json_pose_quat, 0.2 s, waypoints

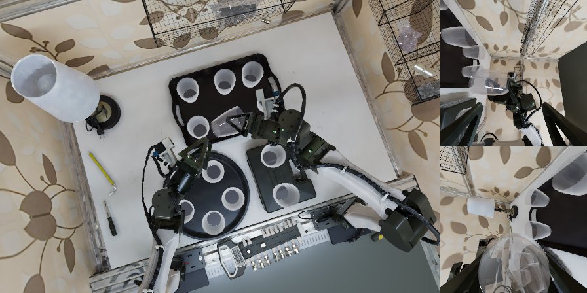R 398 -27 222, 58 74 -34, 1 -43 -90, 75. L 348 78 266, 64 -77 3, 2 5 100, 95. Camera 254 64 974, 11 -3 -99, -29 -96 0
{"right": {"position": [0.398, -0.027, 0.222], "rotation": [0.511, -0.803, 0.159, -0.263], "gripper": 0.075}, "left": {"position": [0.348, 0.078, 0.266], "rotation": [0.680, 0.651, 0.252, 0.226], "gripper": 0.095}}

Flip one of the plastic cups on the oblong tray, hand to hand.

{"right": {"position": [0.387, -0.024, 0.267], "rotation": [0.626, -0.707, 0.232, -0.232], "gripper": 0.034}}
